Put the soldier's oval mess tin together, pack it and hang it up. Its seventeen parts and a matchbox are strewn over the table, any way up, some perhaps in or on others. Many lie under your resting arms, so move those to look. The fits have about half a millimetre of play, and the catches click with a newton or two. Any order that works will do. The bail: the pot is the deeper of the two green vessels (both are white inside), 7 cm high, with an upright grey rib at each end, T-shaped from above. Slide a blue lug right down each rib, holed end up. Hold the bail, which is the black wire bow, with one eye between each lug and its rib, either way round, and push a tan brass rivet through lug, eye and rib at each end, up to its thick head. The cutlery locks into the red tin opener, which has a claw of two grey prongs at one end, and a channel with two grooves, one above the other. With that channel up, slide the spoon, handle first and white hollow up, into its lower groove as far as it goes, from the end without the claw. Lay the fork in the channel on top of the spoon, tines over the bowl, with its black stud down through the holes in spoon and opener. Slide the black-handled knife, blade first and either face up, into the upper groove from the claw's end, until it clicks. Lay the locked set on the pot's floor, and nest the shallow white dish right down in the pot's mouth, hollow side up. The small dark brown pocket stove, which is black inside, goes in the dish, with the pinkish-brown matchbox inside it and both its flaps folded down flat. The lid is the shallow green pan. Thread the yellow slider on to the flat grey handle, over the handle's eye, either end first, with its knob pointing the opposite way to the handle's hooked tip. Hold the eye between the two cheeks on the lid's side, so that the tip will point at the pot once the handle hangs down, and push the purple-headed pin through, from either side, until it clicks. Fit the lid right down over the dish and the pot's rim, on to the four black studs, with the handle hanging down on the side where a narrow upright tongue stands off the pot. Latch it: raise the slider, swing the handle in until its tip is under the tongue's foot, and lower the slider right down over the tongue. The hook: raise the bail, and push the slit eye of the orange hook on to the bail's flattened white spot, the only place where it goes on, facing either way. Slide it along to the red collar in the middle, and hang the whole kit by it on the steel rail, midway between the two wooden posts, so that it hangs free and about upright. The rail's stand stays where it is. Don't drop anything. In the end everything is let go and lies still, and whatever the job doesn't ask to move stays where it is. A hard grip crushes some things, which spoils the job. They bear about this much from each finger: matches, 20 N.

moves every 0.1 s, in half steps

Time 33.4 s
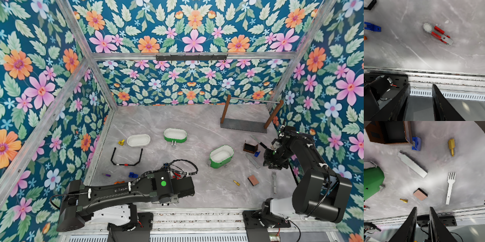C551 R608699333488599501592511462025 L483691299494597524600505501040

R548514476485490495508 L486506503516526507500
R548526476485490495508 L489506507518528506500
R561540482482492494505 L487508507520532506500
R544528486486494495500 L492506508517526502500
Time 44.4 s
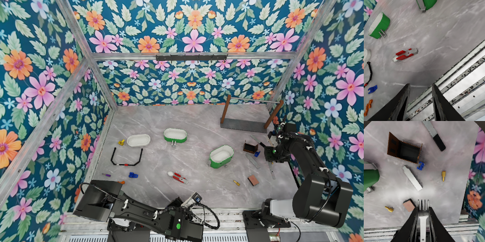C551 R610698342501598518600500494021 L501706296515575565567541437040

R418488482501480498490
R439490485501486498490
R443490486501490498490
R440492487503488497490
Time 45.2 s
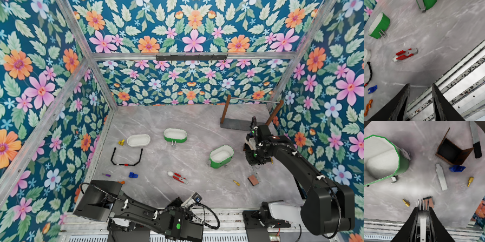C551 R586698339498598518599499516021 L501706296515575565567541437040

R424490491508484498490
R448490496506490499490
R449490500508490498490
R439490502508488498490
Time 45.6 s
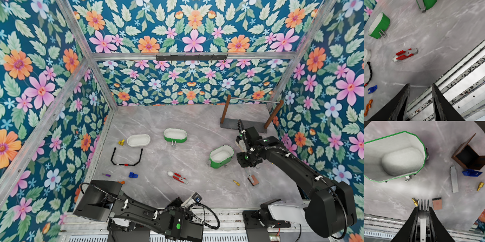C551 R576698337497598518596499526021 L501706296515575565567541437040

R420490502508482498490
R440488508508490500490
R440482516511492502490
R432478516513488501490
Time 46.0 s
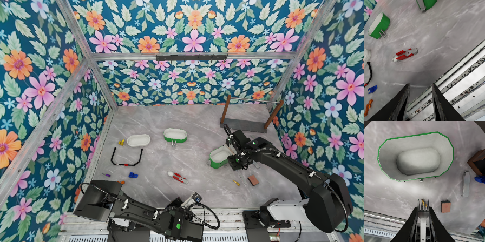C551 R566699335496598517594498535021 L501706296515575565567541437040

R413478514513482501490
R435480513511488502490
R438480515511490502490
R431480512513488501490
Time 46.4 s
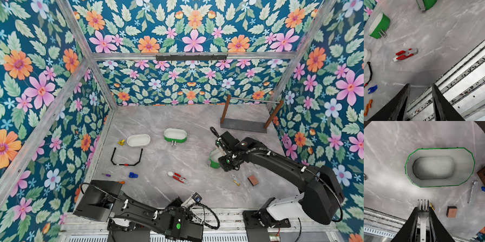C551 R554699335495598518589497545021 L501706296515575565567541437040

R412482510513480501490
R433482512511486504490
R435482513511488504490
R427480513511486504490
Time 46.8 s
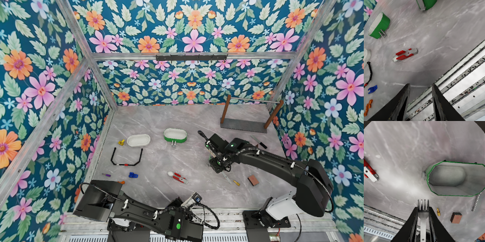C551 R543699334493598519584496554021 L501706296515575565567541437040

R408480509511480502490
R429480511509486504490
R433480512509486504490
R428480509509484502490
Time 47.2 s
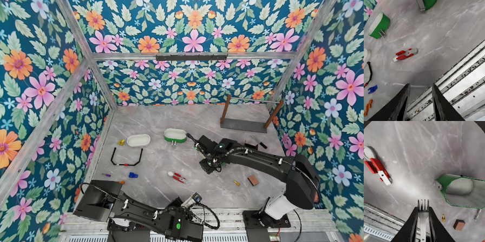C551 R531699334491598520578495562021 L501706296515575565567541437040

R409482507511478502490
R433484503508482500490
R437484504508482500490
R430482506508480500490
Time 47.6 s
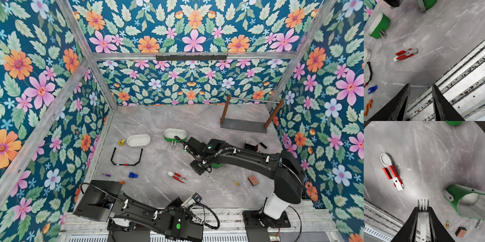C551 R520699334489597520572494569021 L501706296515575565567541437040

R411482504508476500490
R434486501508480500490
R440492500508480498490
R436496500508478498490
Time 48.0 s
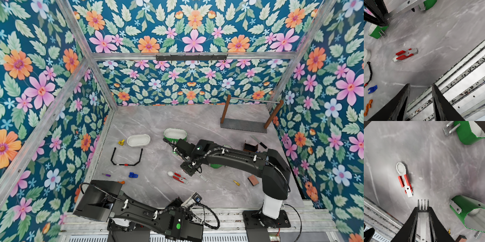C551 R508699333486597520565493576021 L501706296515575565567541437040

R414500502508474500490
R413516498508474500490
R419528498508474498490
R424532501508476500490
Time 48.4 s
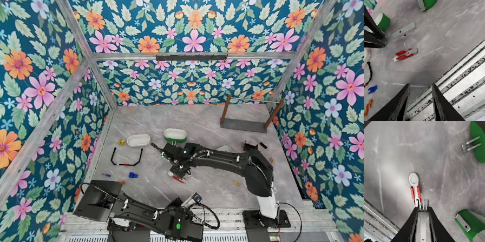C551 R496705332486597519555492583021 L501706296515575565567541437040

R442518505507482503490
R448512508507486504490
R453508509507488504490
R453512509508488506490
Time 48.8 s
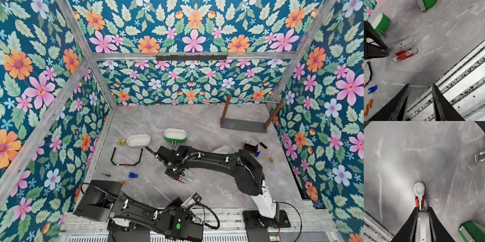C551 R490710332485597519550491586021 L501706296515575565567541437040

R458514504507488504490
R464510504507490504490
R466504506507490504490
R469496507507492504490
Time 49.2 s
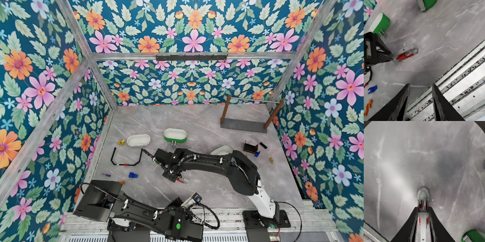C551 R487714332485597519547490588021 L501706296515575565567541437040

R476496510505494505490
R480498511505496505490
R484502510505496505490
R486508509505498505490
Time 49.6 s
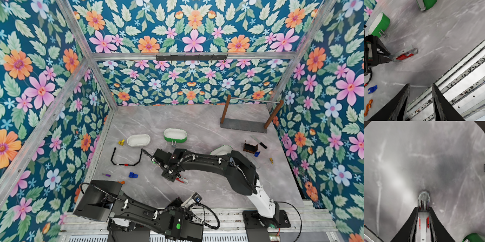C551 R485715332483597520546490588021 L501706296515575565567541437040

R490506509
R496508507
R497504505
R497504505
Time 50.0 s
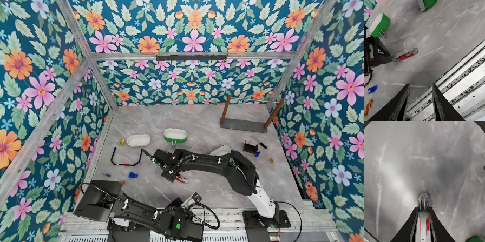C551 R484716332482596520546490588021 L501706296515575565567541437040

R497502505
R497502505
R499502504
R499502504
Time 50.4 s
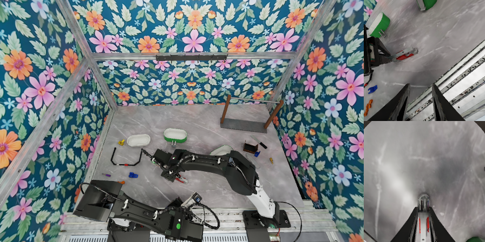C551 R484716333482596521546490588021 L501706296515575565567541437040

R499500504
hold
hold
hold
R503500505502498500490
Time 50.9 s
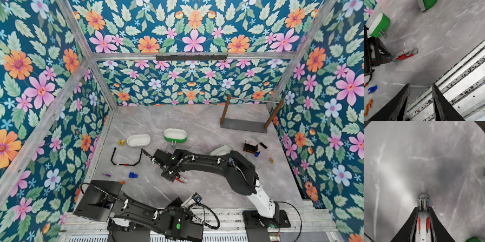C551 R484716333482596521545489589021 L501706296515575565567541437040

R506504509
R506506507
R507510504502498500490
R504508501
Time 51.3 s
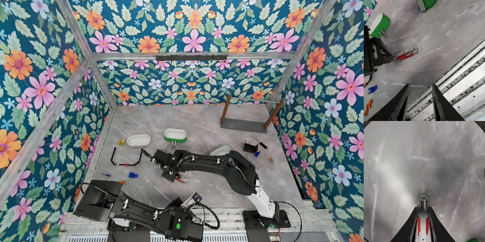C551 R484717333482596522543488589021 L501706296515575565567541437040

R504508501
R500502500
R499502496
hold
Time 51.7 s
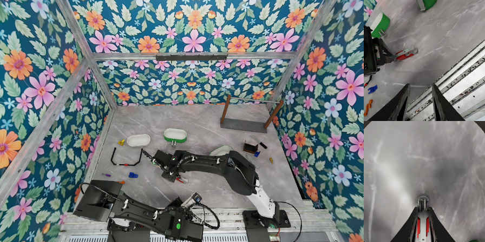C551 R484718333482596522543488589021 L501706296515575565567541437040

R501500498
R501502498
R501502496
R501502496
R501502494
R500502492
R500502492
R498502492
R500502490
R498504490
R498504490
R501506494
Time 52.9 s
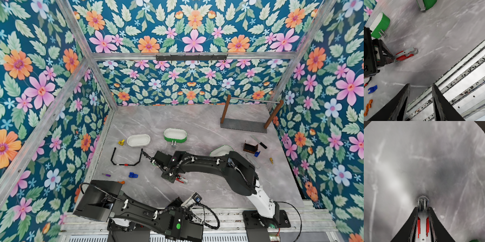C551 R484718333482596523543487589021 L501706296515575565567541437041

R501508498
R501510498494502501490
R501508498491502504490
R501508498487500505490
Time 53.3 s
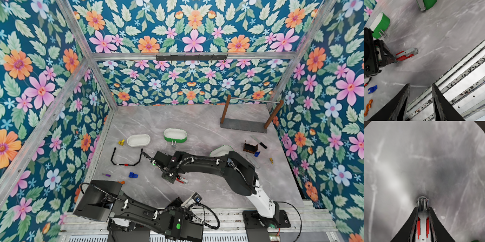C551 R484719332482596522543487589021 L501706296515575565567541437041

R501506498483500508490
R500504498483500508490
R500504500481500508490
R500502498487500507490
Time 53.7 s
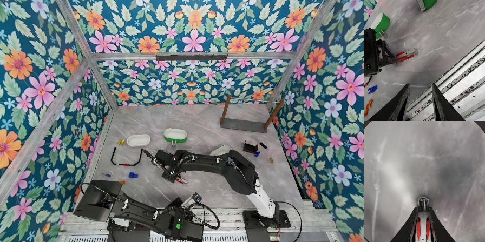C551 R484719332479596517543494590021 L501706296515575565567541437041

R500500498491500504490
R500500498493500504490
R500498498495500503490
R500498498495500503490
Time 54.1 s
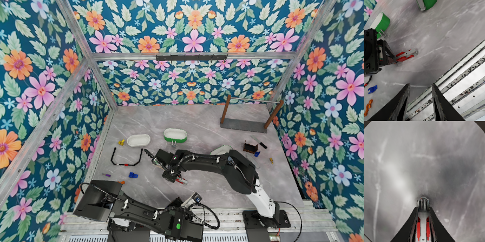C551 R484720332478596515544496590021 L501706296515575565567541437041

hold
hold
hold
hold
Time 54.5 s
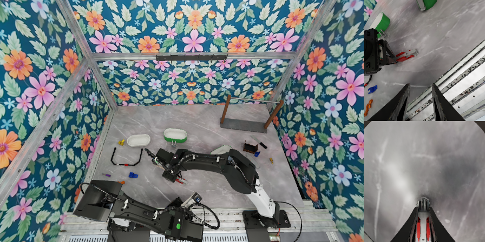C551 R484720332477597513544498590021 L501706296515575565567541437041

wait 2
R500500502
R500504500500498502490
R500506500501496504490
R498506500503496505490
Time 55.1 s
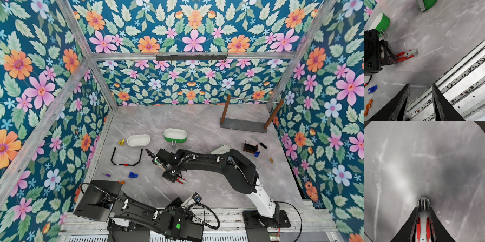C551 R484720332476596513543499590021 L501706296515575565567541437041

R500506500
R499506502
R499508502
R500508502
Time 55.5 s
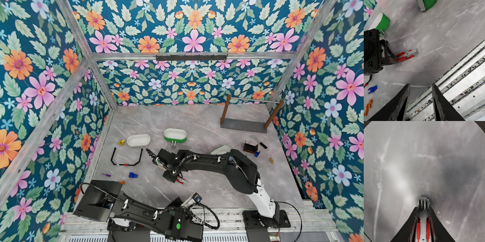C551 R484720331475596513543499590021 L501706296515575565567541437041

R500508502
R500508502
R500508502
R500508502
R500500500
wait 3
R500500500500500500515
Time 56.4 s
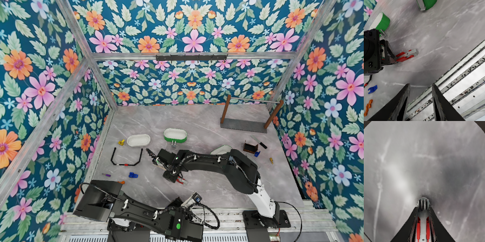C551 R484720331475596513542499591021 L501706296515575565567541437041

R500500502500500500515
R500500500500500500514
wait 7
R505472497
R512446491
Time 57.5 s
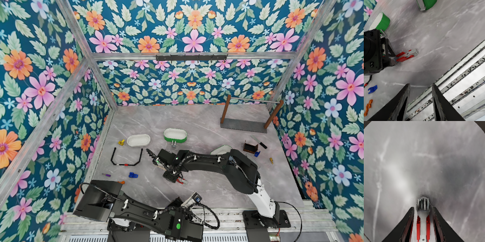C551 R485721331475596513542499591035 L501706296515575565567541437041

R523410501
R526374514500502502500
R536388539503504503500
R551424558503508503500
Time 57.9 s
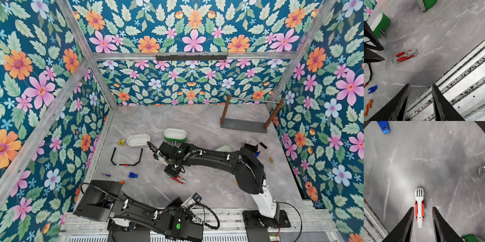C551 R487707335474596514544498590035 L501706296515575565567541437041

R570470564499508496500
R555494543497504495500
R554498537497502495500
R552494539497502497500
